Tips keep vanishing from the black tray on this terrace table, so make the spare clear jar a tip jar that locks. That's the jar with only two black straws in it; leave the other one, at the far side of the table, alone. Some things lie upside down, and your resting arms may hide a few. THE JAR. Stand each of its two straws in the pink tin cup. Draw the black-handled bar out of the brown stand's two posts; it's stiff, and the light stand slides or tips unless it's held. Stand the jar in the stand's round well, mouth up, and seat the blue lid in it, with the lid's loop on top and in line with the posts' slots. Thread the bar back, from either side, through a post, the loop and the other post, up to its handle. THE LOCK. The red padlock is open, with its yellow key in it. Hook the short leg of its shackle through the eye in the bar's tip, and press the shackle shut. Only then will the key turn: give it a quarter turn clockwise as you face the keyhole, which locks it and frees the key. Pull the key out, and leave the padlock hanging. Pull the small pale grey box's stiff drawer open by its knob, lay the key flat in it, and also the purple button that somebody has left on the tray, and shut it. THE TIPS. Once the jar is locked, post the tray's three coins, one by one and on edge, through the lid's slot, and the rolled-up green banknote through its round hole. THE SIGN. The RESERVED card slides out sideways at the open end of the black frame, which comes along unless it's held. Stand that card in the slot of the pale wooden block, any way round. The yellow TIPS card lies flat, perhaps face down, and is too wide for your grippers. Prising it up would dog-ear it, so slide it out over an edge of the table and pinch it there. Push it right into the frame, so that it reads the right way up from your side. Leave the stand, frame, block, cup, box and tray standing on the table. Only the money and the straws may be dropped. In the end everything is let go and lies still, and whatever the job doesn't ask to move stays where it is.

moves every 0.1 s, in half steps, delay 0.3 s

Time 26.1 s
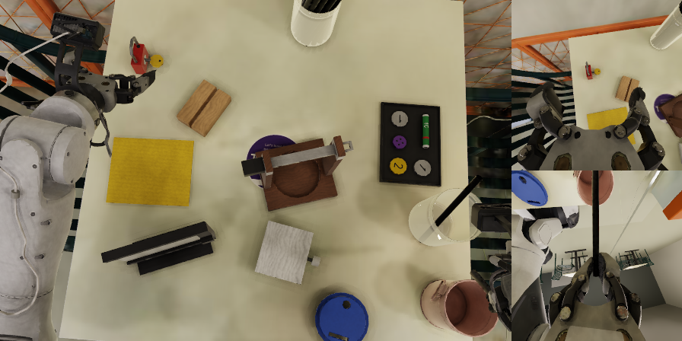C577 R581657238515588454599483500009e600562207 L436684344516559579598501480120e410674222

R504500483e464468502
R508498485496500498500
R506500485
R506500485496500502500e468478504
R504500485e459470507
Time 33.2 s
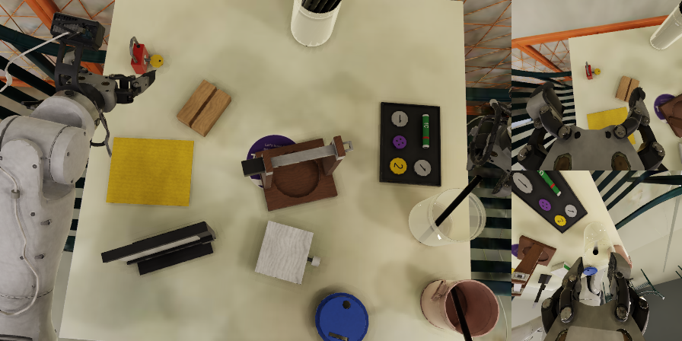C577 R590685295504599486580489442045e593576241 L436684344516559579598501480120e410674222

R496558484
R496558482
R497536488500500500494
R497512494500500500494
R498500498500500500488
R500500498500500500488
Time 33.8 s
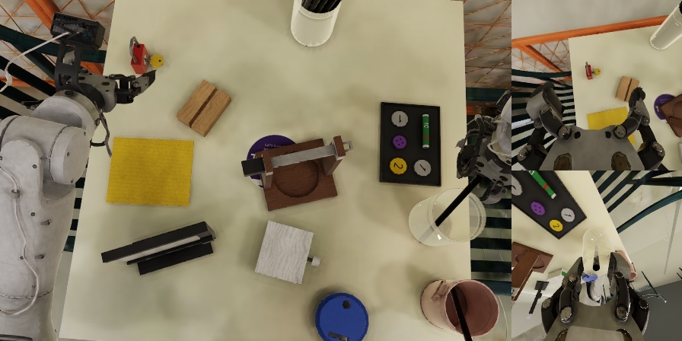C577 R590694294505599487580488442045e594580243 L436684344516559579598501480120e410674222

R500500500500500500488
R500500500500500500488
R500500500500500500488
R500500500500500502488
R500500500500500502489
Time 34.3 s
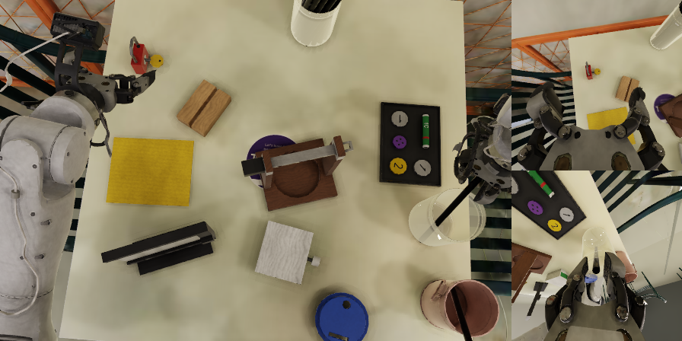C577 R590696293506599487580488442028e595581243 L436684344516559579598501480120e410674222

R500500500500500500491
R500500500500500500494
R500500500500500500495
R500500500500500500495
R500500500500500500495
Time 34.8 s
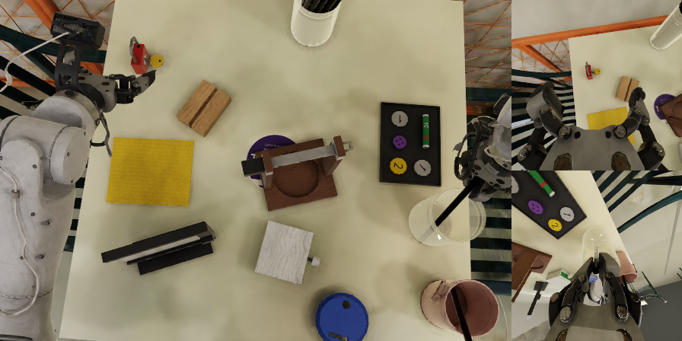C577 R590696293505599487580488442009e595581243 L436684344516559579598501480120e410674222

R508460513500500500504
R513422527
R519400542
R518400538
R518402536
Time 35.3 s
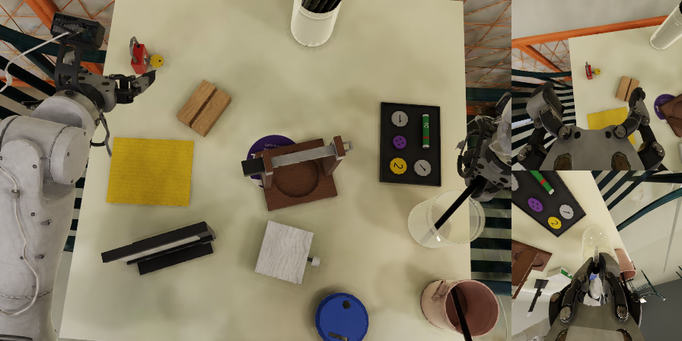C577 R590691294504599486580488442009e594579243 L436684344516559579598501480120e410674222

R520402538
R519410526504504498500
R518418516504506496500
R515448476506514495500
R514472446507520495500e532470432
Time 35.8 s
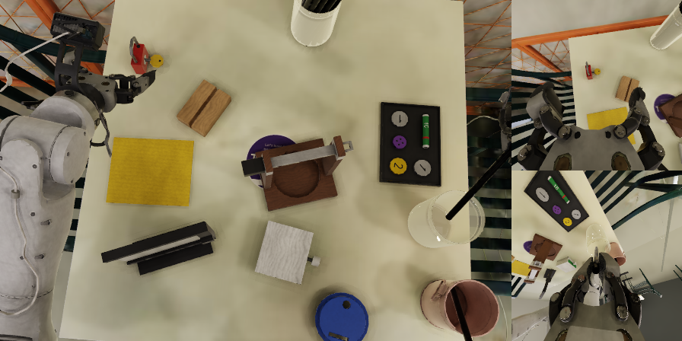C577 R593669301504599486581488442009e589571241 L436684344516559579598501480120e410674222

R508486427504520498500
R504486429506518497500
R504486427506518497500
R504486427504516500500e506470427
R504490427506516497500e496468428
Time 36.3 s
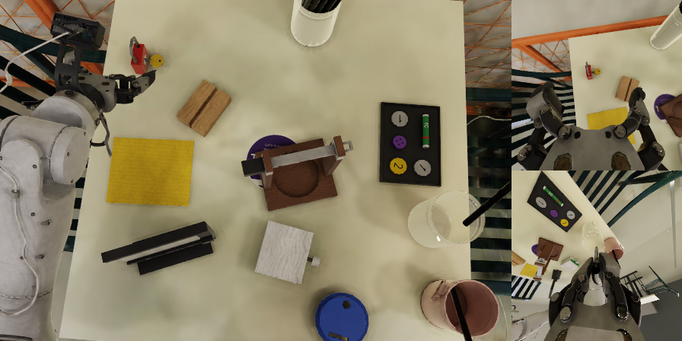C577 R597658295507599490572488431009e592564229 L436684344516559579598501480120e410674222

R510490426505518493500
R505492425504518498500
R504498427506516499500
R502504427506516497500e482476430
R498504432506516497500e463468442
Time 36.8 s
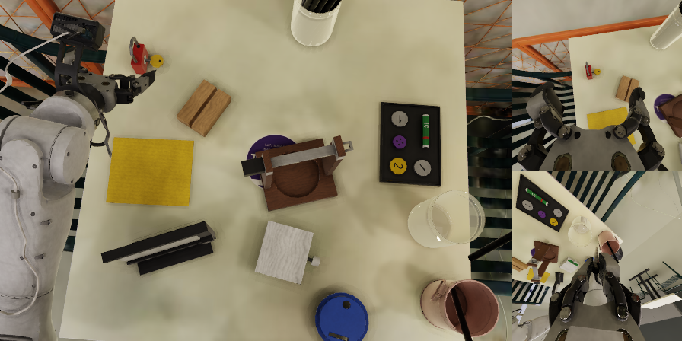C577 R599655275510599493558489419009e595557209 L436684344516559579598501480120e410674222

R507500453502510496500
R504502463502508498500
R502504464504508498500e461474480
R500506464502508498500e448466486
R506504467500508496500
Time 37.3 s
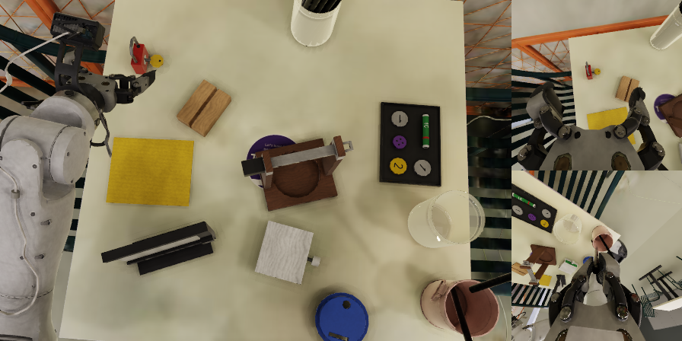C577 R599655260511599496547491412009e592553195 L436684344516559579598501480120e410674222

R503504475500506498500
R500502482502504500500e456476503
R500502484502504500500e445470510
R505502477498506496500
R502504480
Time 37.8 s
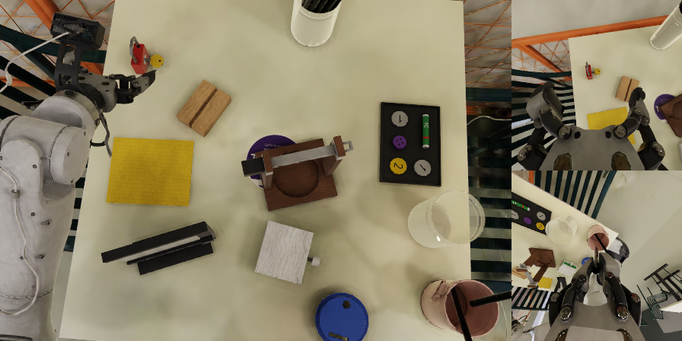C577 R599656253513599497542492410009e586549191 L436684344516559579598501480120e410674222

R500504482500504498500e464486504
R501502490e467486508
R503500492
hold
hold
